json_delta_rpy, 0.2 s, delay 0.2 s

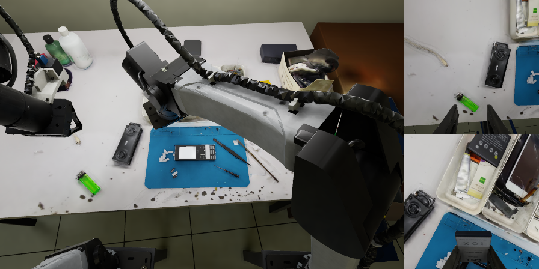R 355 111 92, 38 19 -90, 49 -87 3, 32. L 271 305 169, 32 0 -95, 0 -100 0, 35. Camera 54 14 552, 47 1 -88, 2 -100 0

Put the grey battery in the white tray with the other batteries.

{"right": {"position": {"x": 15.0, "y": 7.3, "z": -17.5}, "rotation": {"roll": 0.0, "pitch": -0.5, "yaw": -3.1}, "grip": 0.00}}
